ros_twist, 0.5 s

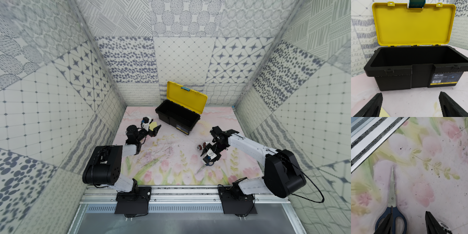R 185 -139 89, -24 49 -84, 76 63 15, 44. L 405 201 174, 77 -63 -9, -63 -78 1, 79. Camera -44 61 802, 63 -1 -78, -1 -100 1

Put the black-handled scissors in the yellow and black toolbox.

right_twist: {linear: {x: 0.000, y: 0.001, z: -0.002}, angular: {x: 0.01, y: 0.00, z: -0.01}}
right_gripper: {position: 0.045}
left_twist: {linear: {x: 0.000, y: 0.000, z: -0.001}, angular: {x: 0.00, y: 0.00, z: 0.00}}
left_gripper: {position: 0.080}
